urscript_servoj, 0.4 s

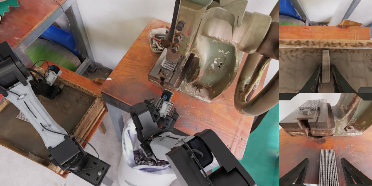R joints 57 107 41 23 46 37, 313 40 37, 88 3 -47, 1 -100 -4, 83. L joints 66 135 66 -8 27 61, 235 553 -123, 50 -1 -87, 2 -100 2, 30. Camera -19 -27 726, 43 22 -87, 45 -89 0
servoj([0.9943, 1.8724, 0.7074, 0.4040, 0.8099, 0.6508]) # right
rq_move(24) # right
servoj([1.1450, 2.3614, 1.1547, -0.1391, 0.4778, 1.0700]) # left
rq_move(173) # left

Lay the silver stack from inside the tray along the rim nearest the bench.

servoj([1.0191, 1.7402, 0.7281, 0.1999, 0.8261, 0.6811]) # right
rq_move(20) # right
servoj([1.1716, 2.1959, 1.0810, -0.1820, 0.4520, 0.9561]) # left
rq_move(156) # left
